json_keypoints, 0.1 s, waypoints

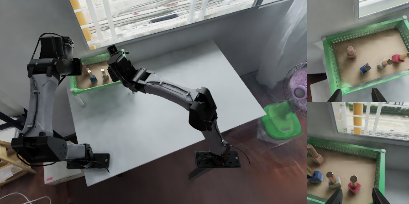R 384 162 263, 79 41 -46, 48 -88 2, 42. L 347 326 301, 64 1 -76, 0 -100 -1, 41. Camera -175 -8 937, 47 0 -88, -2 -100 -1
{"right": {"points": [289.0, 112.1, 317.8, 368.8, 189.0, 262.3, 398.3, 134.6, 263.8]}, "left": {"points": [269.8, 325.1, 393.2, 347.2, 295.4, 301.2, 347.1, 356.7, 301.7]}}

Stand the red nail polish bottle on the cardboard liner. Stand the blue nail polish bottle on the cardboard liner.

{"right": {"points": [279.2, 104.3, 343.2, 361.9, 180.7, 291.4, 390.2, 125.3, 292.3]}, "left": {"points": [257.6, 323.9, 403.9, 333.6, 290.2, 312.1, 335.3, 352.1, 311.6]}}
